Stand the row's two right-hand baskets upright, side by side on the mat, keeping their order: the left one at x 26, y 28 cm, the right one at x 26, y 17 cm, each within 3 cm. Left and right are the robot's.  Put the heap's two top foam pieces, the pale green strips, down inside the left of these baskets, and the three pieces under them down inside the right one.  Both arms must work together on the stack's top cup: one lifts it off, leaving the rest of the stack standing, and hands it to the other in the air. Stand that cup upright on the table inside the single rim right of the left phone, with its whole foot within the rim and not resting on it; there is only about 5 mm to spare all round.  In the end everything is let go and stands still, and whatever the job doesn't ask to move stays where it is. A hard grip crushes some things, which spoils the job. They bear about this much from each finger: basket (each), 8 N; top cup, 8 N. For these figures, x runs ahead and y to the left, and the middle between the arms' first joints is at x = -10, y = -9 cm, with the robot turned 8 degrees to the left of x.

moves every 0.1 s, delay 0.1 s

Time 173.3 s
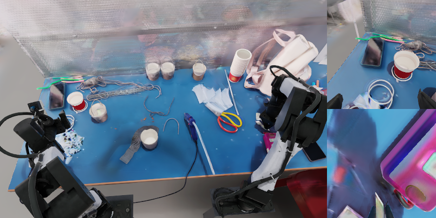C557 R618700356509597479426492433009 L386668354468535588594500535088

R512480510505500495500
R511483508505501495500
R511483508505500495500
R512483508505500495500
R512483508504500495500
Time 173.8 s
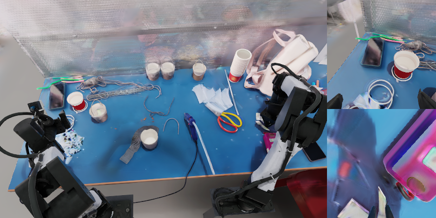C557 R618699357509598480426492433009 L386668354468535588594500535088

R511484507504500495500
R509487503503500496500
R507490500501500496500
R506491500502500497500
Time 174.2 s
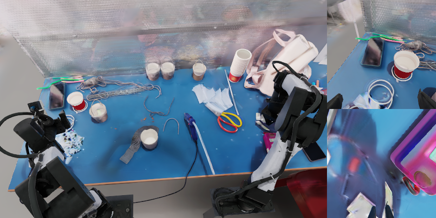C557 R619697359510598482426495433009 L386668354468535588594500535088

R505491500502500497500
R503493500
R501497500
hold
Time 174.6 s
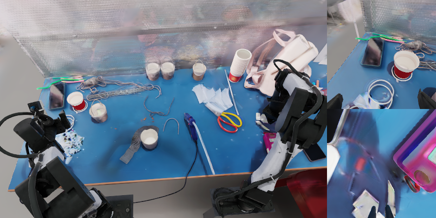C557 R620695359513598484426499432009 L386668354468535588594500535088

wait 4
R500502499
hold
R499502499
R499502499
R495504497499500501517
R492507496499500501517
